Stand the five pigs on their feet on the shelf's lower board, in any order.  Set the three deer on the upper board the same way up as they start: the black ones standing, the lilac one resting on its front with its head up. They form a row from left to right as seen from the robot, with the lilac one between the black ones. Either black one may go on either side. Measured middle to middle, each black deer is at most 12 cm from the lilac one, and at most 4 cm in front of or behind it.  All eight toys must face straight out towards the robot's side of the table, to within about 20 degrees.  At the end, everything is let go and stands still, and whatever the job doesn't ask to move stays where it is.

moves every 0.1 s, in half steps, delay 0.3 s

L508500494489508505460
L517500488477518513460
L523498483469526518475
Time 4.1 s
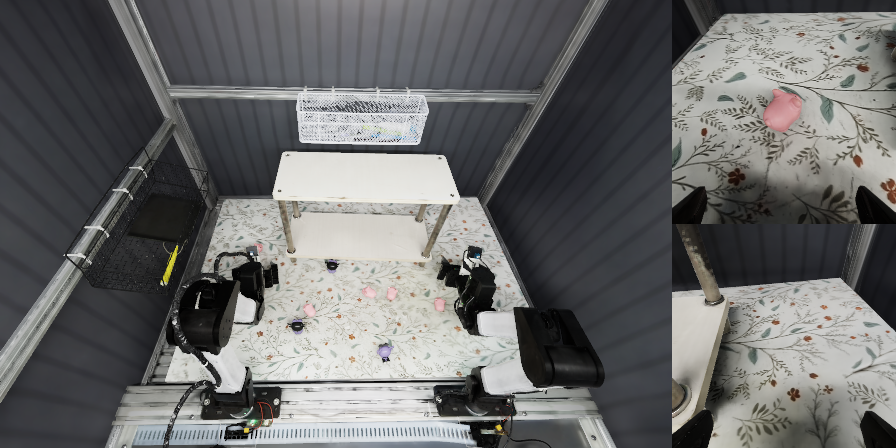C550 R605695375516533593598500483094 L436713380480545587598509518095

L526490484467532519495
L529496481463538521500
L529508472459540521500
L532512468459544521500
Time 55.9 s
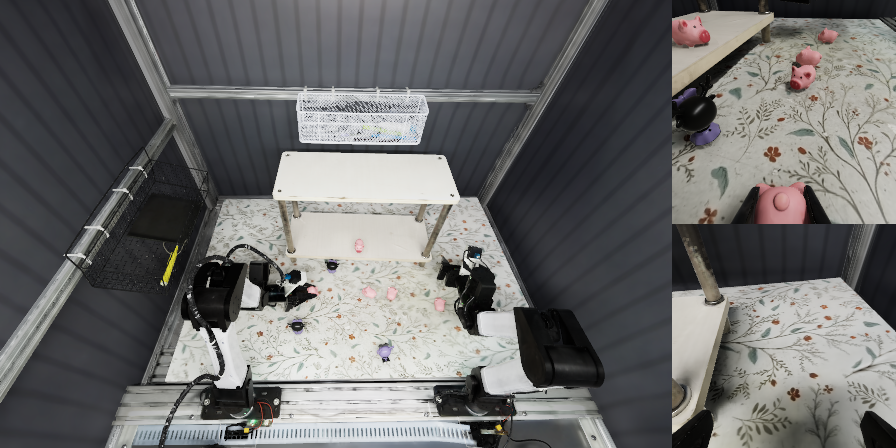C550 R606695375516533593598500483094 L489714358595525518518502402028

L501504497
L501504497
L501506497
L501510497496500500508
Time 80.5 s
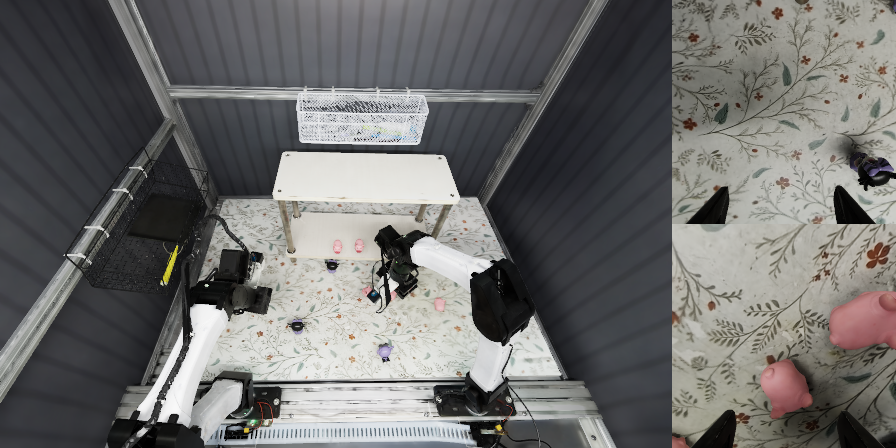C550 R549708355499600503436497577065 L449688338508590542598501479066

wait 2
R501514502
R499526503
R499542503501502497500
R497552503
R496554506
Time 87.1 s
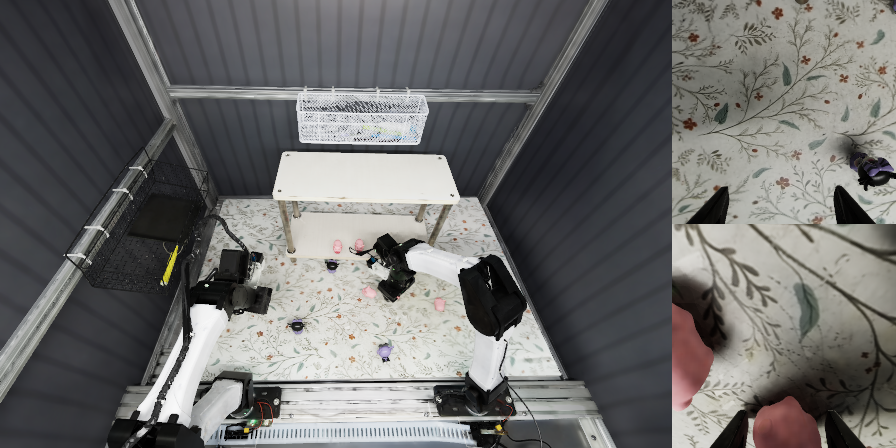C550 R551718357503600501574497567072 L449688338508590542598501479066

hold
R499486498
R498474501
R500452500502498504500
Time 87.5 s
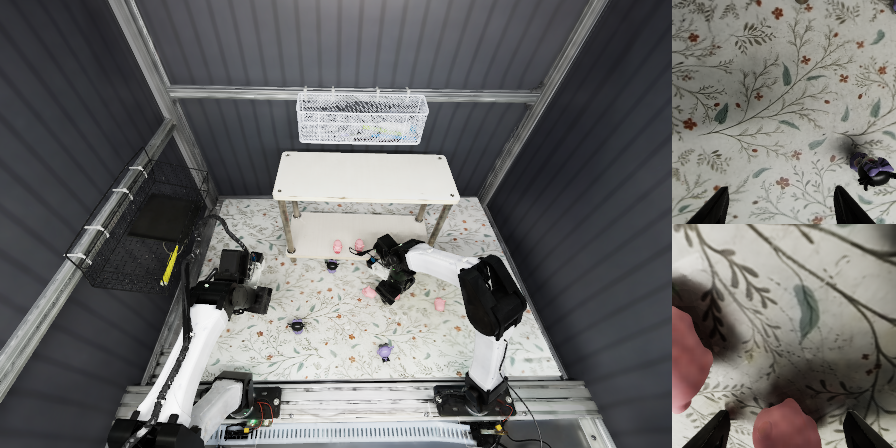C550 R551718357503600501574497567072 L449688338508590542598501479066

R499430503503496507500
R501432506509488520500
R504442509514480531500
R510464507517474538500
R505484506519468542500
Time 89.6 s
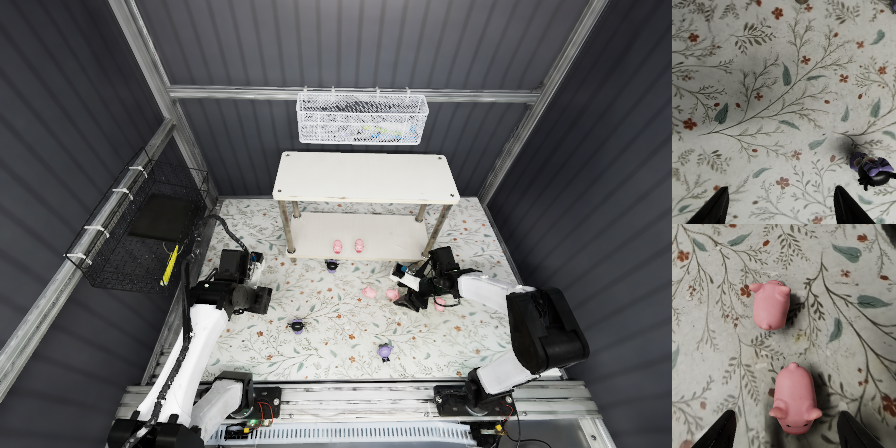C550 R554710354437575520533503594065 L449688338508590542598501479066

R495480509509496505500
R497486508506498504500
R498492505
R500494504
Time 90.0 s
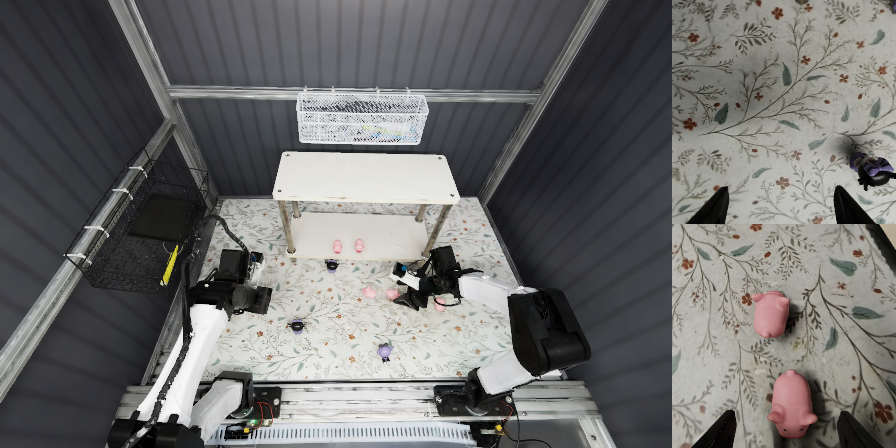C550 R553708355435573522532500595065 L449688338508590542598501479066

R500496504
hold
hold
hold
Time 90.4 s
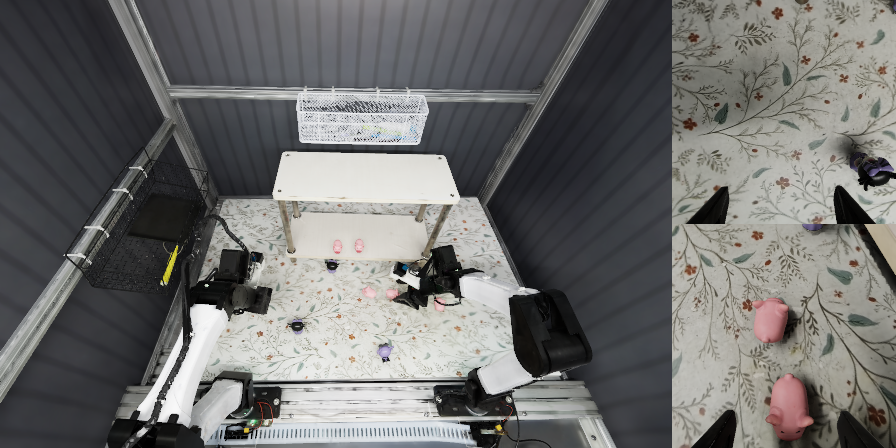C550 R553707355434572522531499595065 L449688338508590542598501479066

R497512503
R494526505
R490540507
R487558501
R491562495493502499500
R490556492493502499500
R490540493
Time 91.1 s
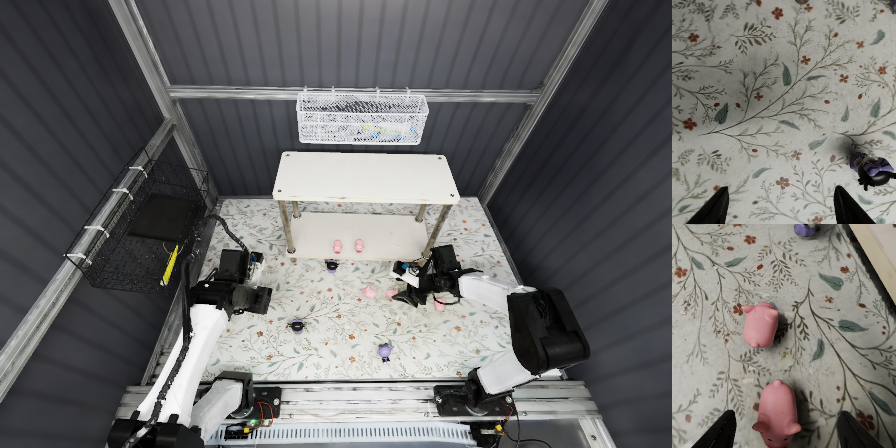C550 R552709358434571525531496595065 L449688338508590542598501479066

R492532493
R495528489495502498494
R498528486492502497494
R500528485491500495489
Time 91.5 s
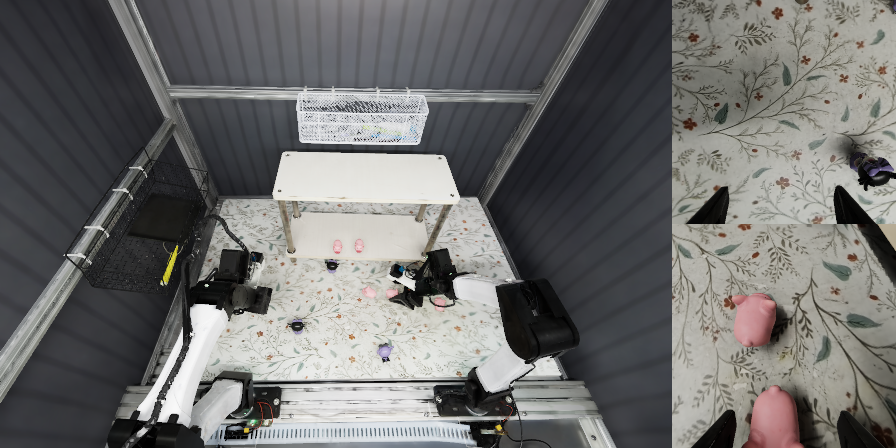C550 R551713359433570525531496595065 L449688338508590542598501479066

R501528482491500495489
R501528482491500495489
R502524486491502495489
R503516492494502496489
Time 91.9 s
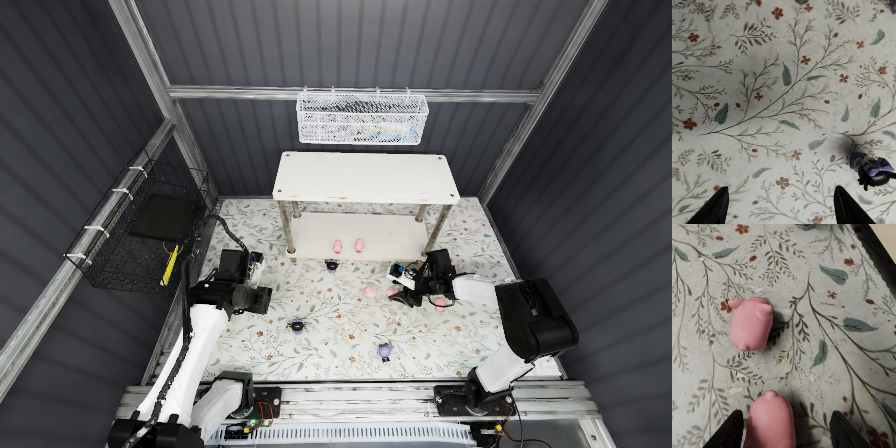C550 R551713359433570525531496595050 L449688338508590542598501479066

R504508498498502496489
R502504499499502498489
R502502499499502498489
R502502499500500500489
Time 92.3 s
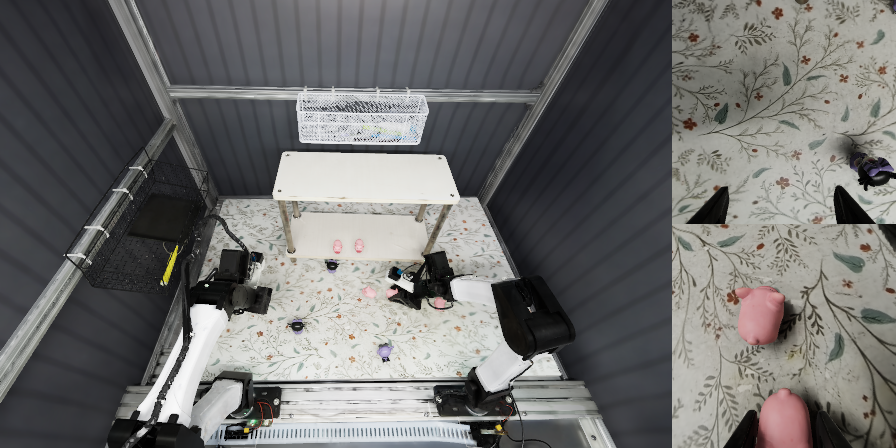C550 R550716357434571523531499595034 L449688338508590542598501479067

R502500499500500500489
R502500499500500500494
R500500500500500500494
R500490500500500500494
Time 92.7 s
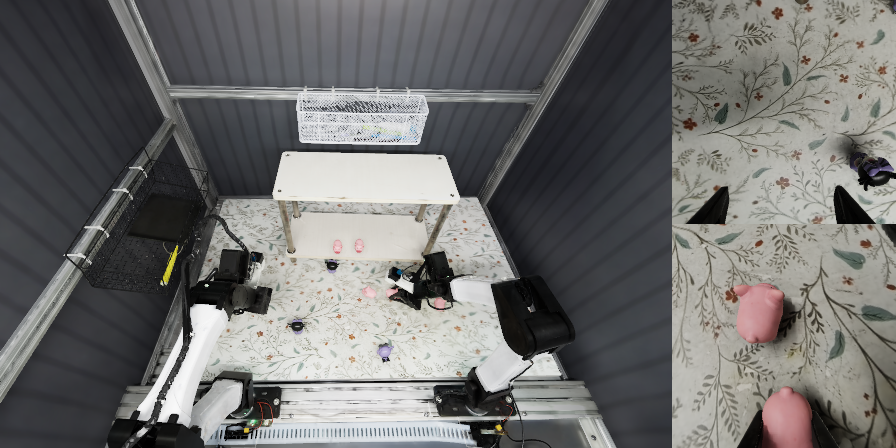C550 R550716357434572523532499595027 L449688338508590542598501479067

R502480499500500500504
R501458506500504500500
R501438513500510500500
R499420538503526501500
R496414559505538502500
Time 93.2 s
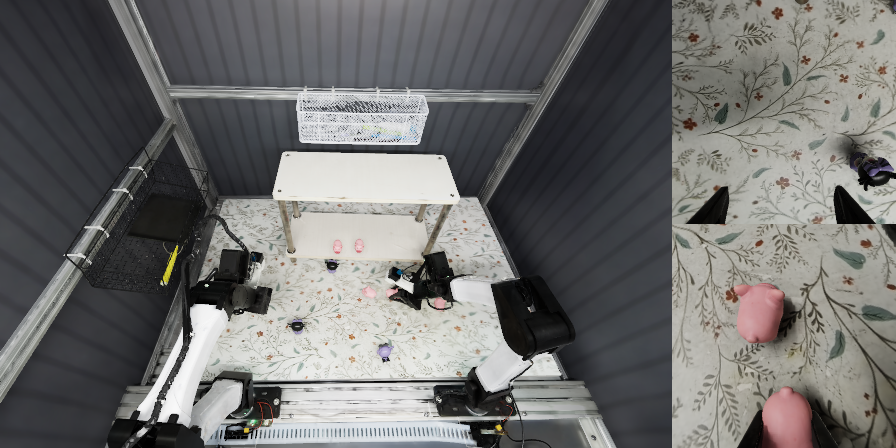C550 R551716356435572522532500595027 L449688338508590542598501479067

R497422565501548502500
R501428570501554502500
R505430570501558502500
R511428572503560503500
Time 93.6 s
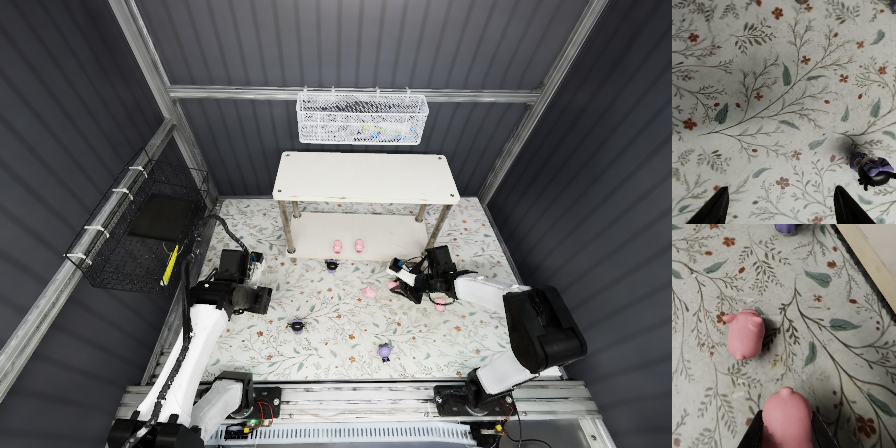C550 R550707362439572532545499589027 L449688338508590542598501479067

R513426573506560504500
R515426572509560505500
R518432569509560505500
R520434568511562504500
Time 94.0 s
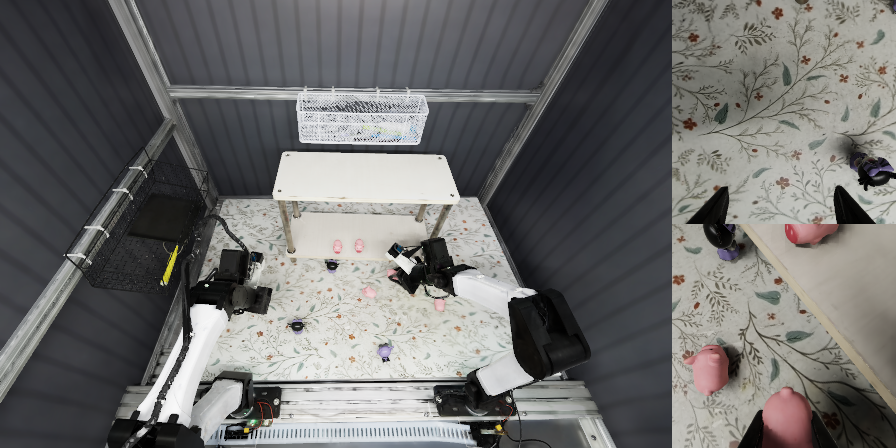C550 R551701370450575544567500574026 L449688338508590542598501479067

R523440566511562504500
R525448565511562504500
R527460565509562505500
R528472562508562503500
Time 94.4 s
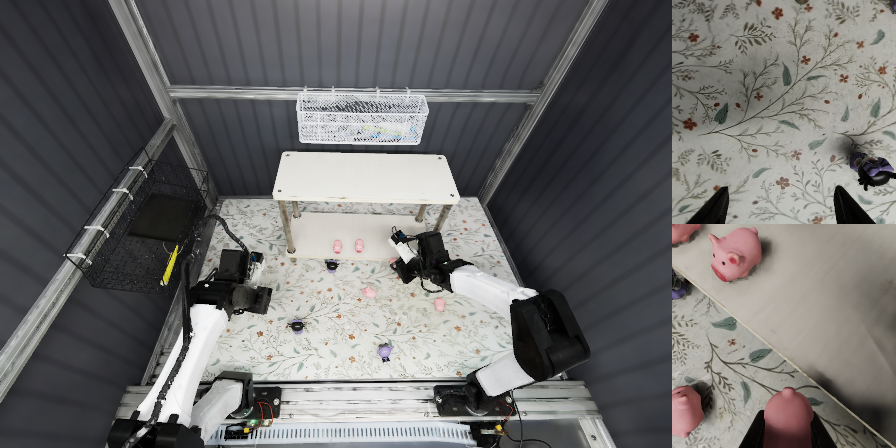C550 R554697377465575557585499553026 L449688338508590542598501479067

R530482561508562503500
R531484558508562503500
R530488557511556504500
R526488552511548504500
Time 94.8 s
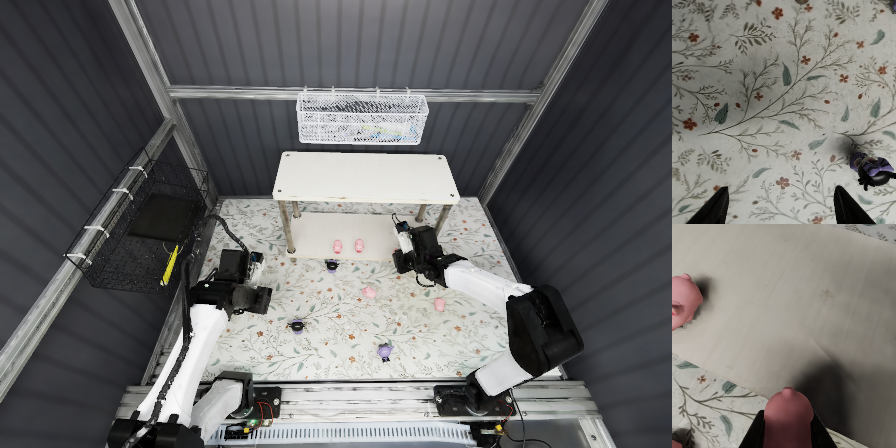C550 R557696383482575564596499528026 L449688338508590542598501479067

R521486546511538504500
R513482543512528503500
R506480537514518502500
R503484531512512501500
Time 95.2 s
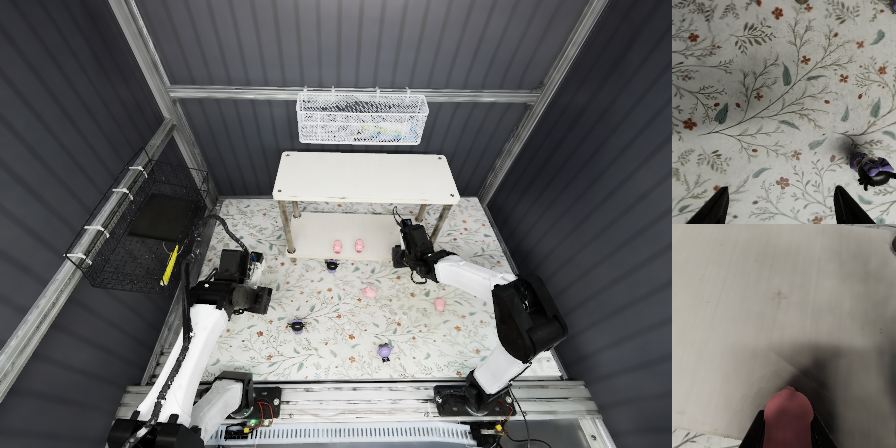C550 R561700388497576565600498506026 L449688338508590542598501479067

R501488530512508501500
R500494529510506502500
R501498526507506501500
R501498522505504502500
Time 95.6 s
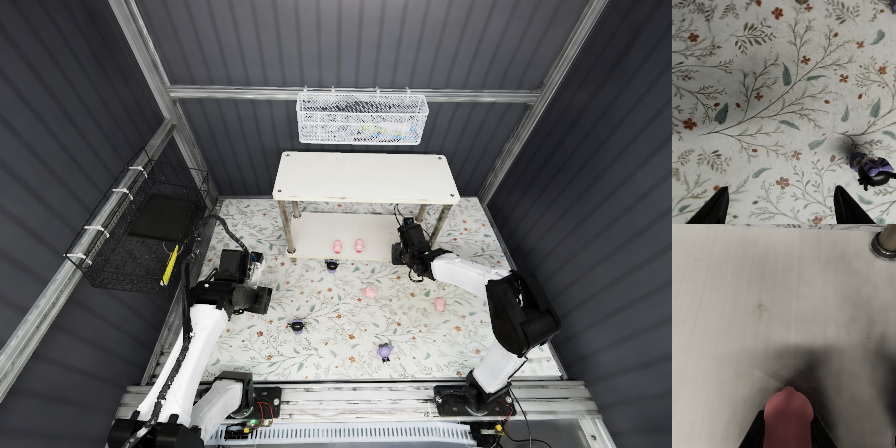C550 R562700390501574567600499500026 L449688338508590542598501479067

R501498517
R501498513
R500498511
R500498509
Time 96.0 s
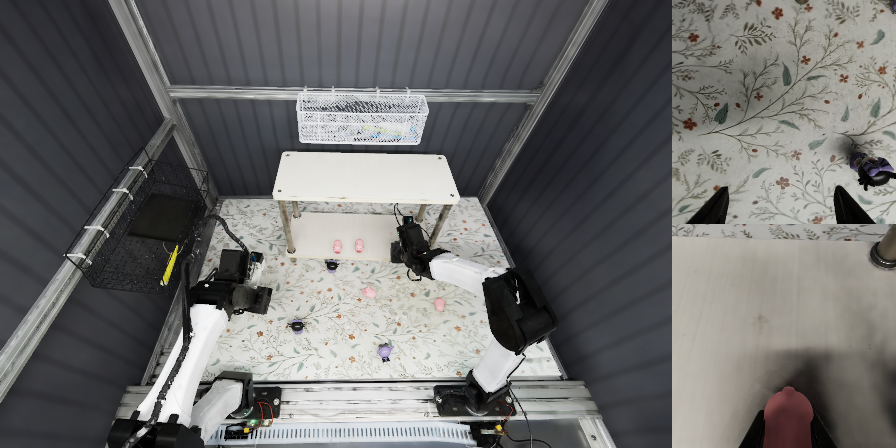C550 R561700392501572569600499499026 L449688338508590542598501479067

R500498509
R501498506
R502498504
hold
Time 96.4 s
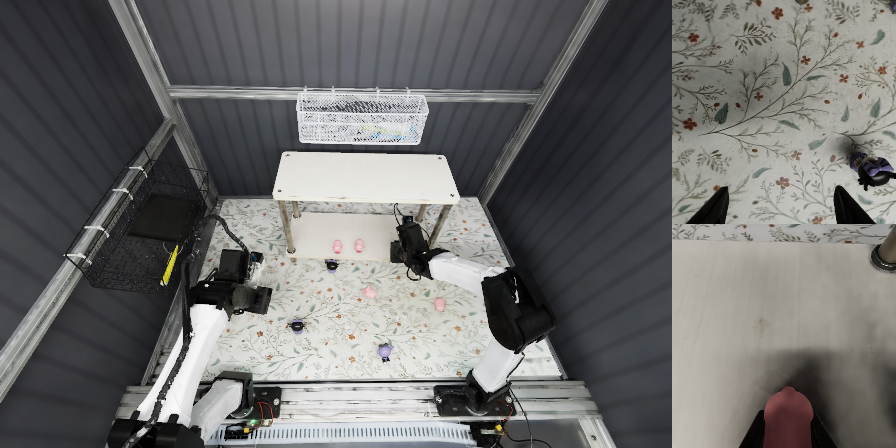C550 R561700393501572569600499499026 L449688338508590542598501479067

hold
R503498501502502499540
R501498502502502499540
R502500499499502498526
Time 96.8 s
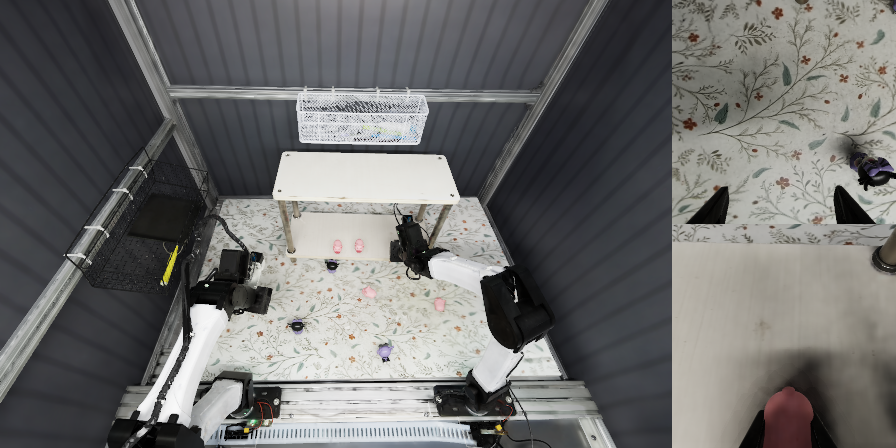C550 R561700393501572570600500499026 L449688338508590542598501479067

R503496501
R503492501
R503492501
R501492502
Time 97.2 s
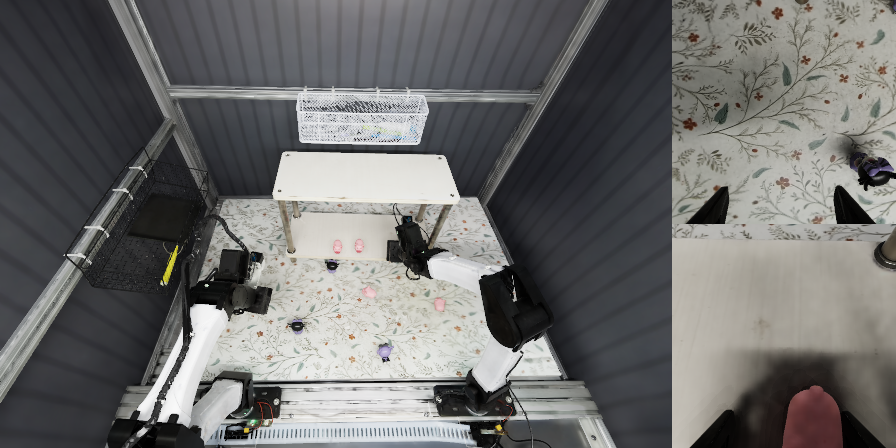C550 R561701393502572569600500498067 L449688338508590542598501479067

R500492500
R499486492
R499482483
R498468457
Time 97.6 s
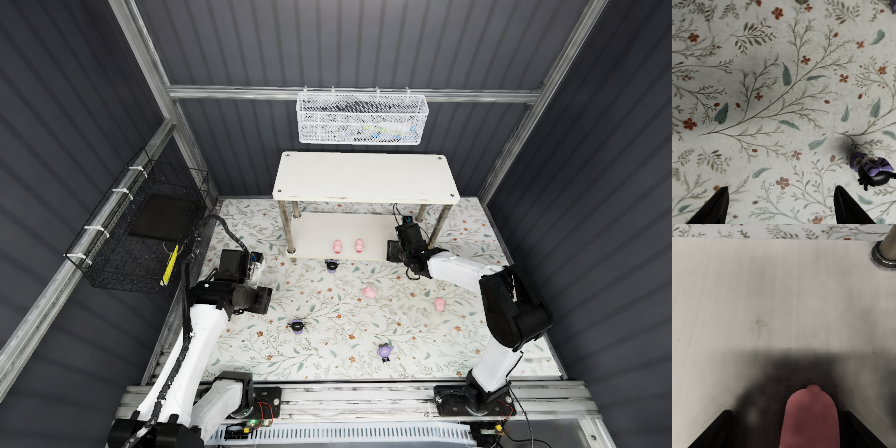C550 R561701393502573569600499498068 L449688338508590542598501479067

R501454434
R498452428
R503458424498496501500
R511472418492496497500
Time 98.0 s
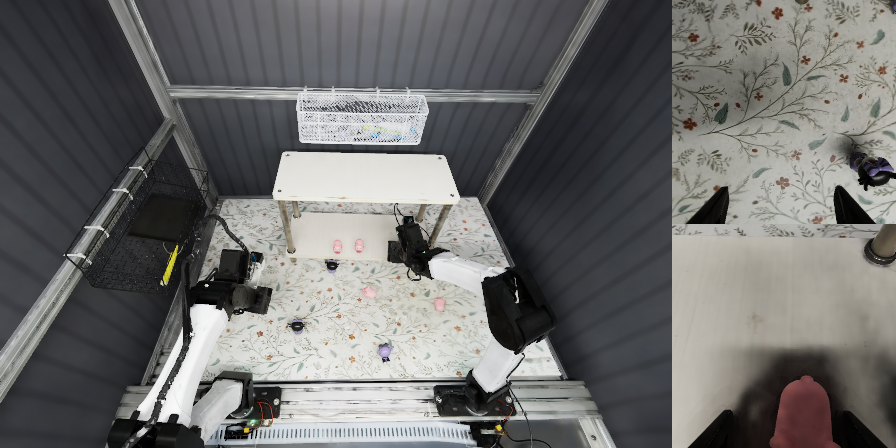C550 R562698389503573568600498497068 L449688338508590542598501479067

R515486421489496494500
R524508428475490489500
R537528435465484485500
R545544434455478483500
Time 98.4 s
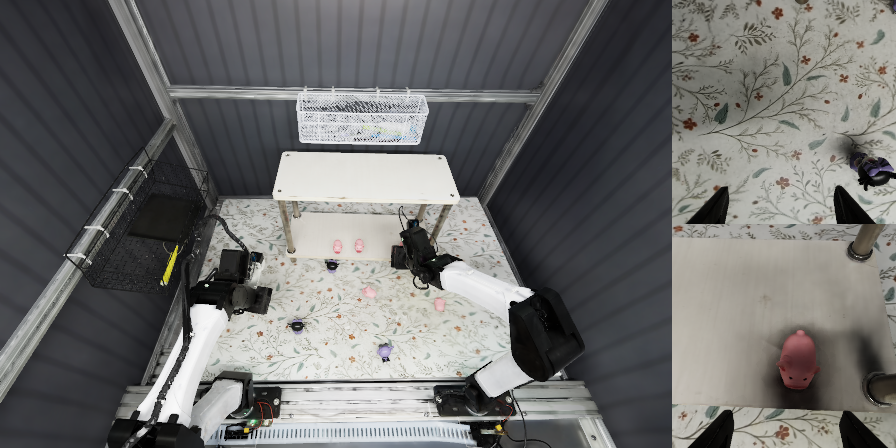C550 R562690378502573568600498499068 L449688338508590542598501479067

R547542435453472484500
R542534433453468488500
R538530433454464490500
R538528428453462493500
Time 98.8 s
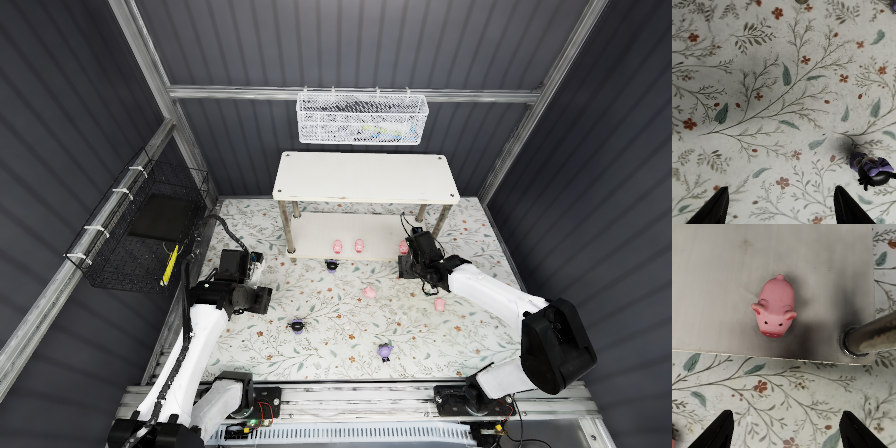C550 R569696370506584554599490505068 L449688338508590542598501479067

R541530425451462494500
R541530425450464496500
R536530429453466499500
R527530437459470501500
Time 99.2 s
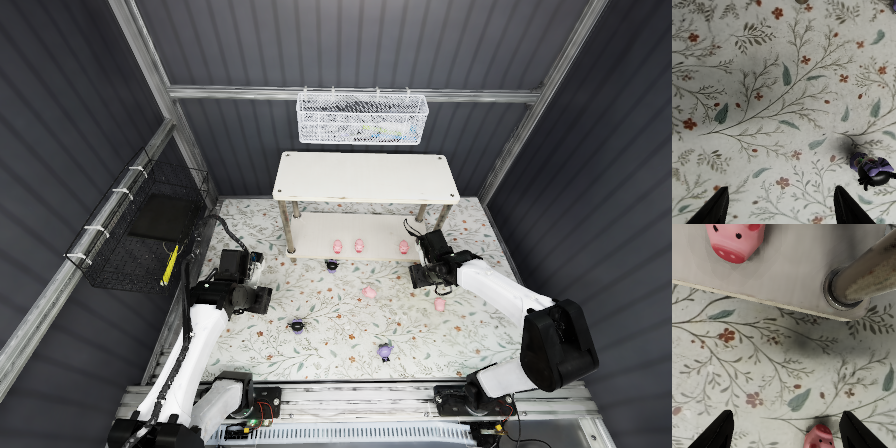C550 R578700362506594535597486519068 L449688338508590542598501479067

R518528443464472503500
R513524452469476505500
R510518458474480505500
R508516464476482506500
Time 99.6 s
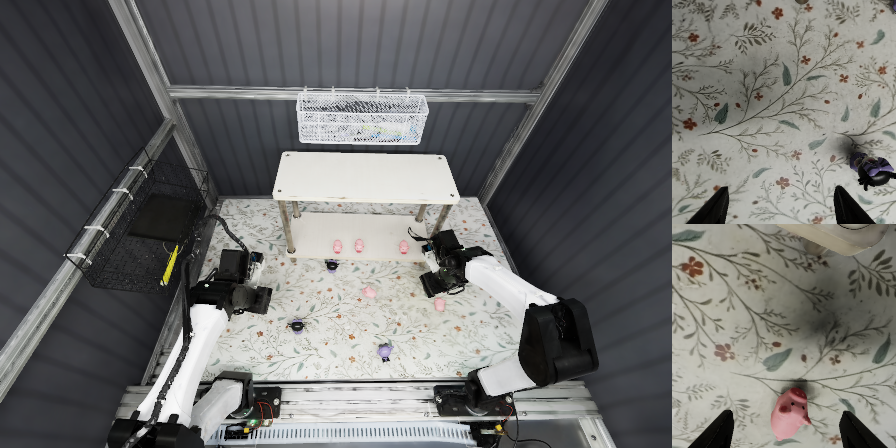C550 R585704355507598518594488532068 L449688338508590542598501479067

R503514468479484507500
R502514471481486506500
R500512471482488508500
R500512471482490508500
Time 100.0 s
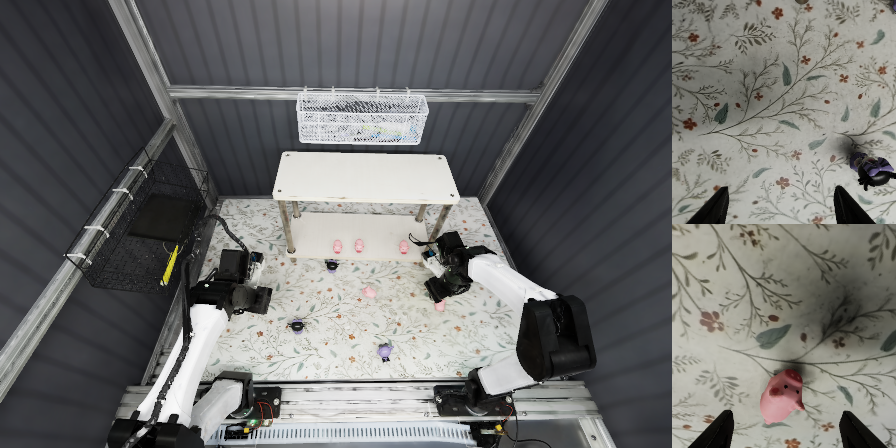C550 R588706352506599509592491539068 L449688338508590542598501479067

R502512471482490508500
R497510475485462505500
R494508476486434504500
R491506480488396503500
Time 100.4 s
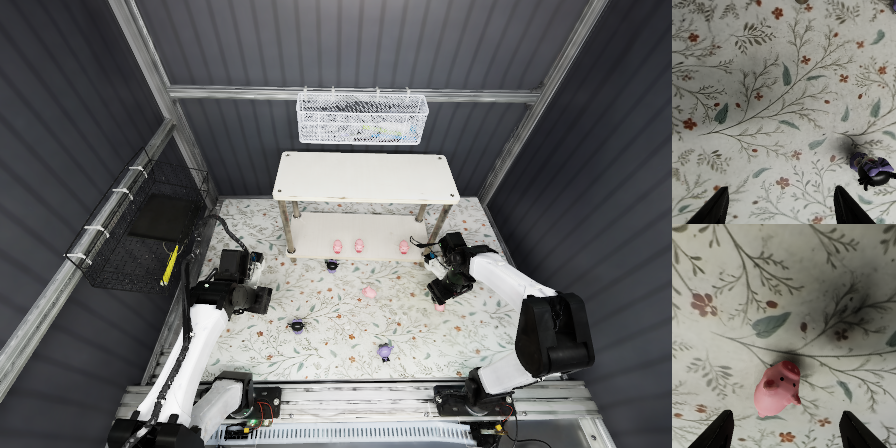C550 R590707351506600505591493542068 L449688338508590542598501479067

R489506481488368503500
R490506483488350503500
R490506483489340500500
R491508480489336500500
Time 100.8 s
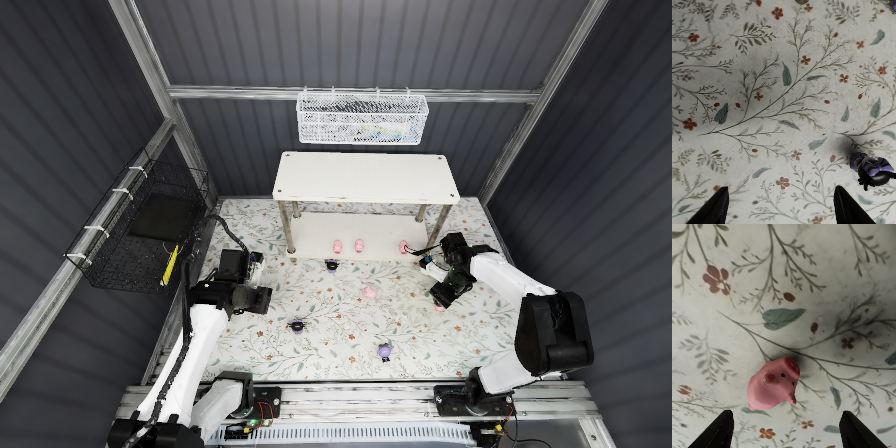C550 R589707350506600505568492573068 L449688338508590542598501479067

R491508480487332501500
R491508480487348501500
R491508480488362503500
R491508480488406503500
